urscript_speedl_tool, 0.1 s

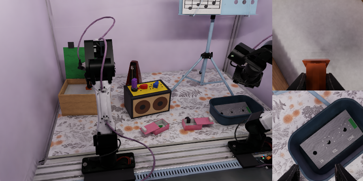R 461 454 815, 16 75 64, 90 15 -40, 33. L -227 540 936, -43 88 20, 46 2 89, 17. Camera 688, 0 52 85, 100 -1 0

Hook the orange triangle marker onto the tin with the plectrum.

speedl(in_tool([0.000, 0.000, 0.000, 0.00, 0.00, 0.00]), a=5) # right
rq_move(163) # right
speedl(in_tool([0.000, 0.000, 0.000, 0.00, 0.00, 0.00]), a=5) # left
rq_move(226) # left
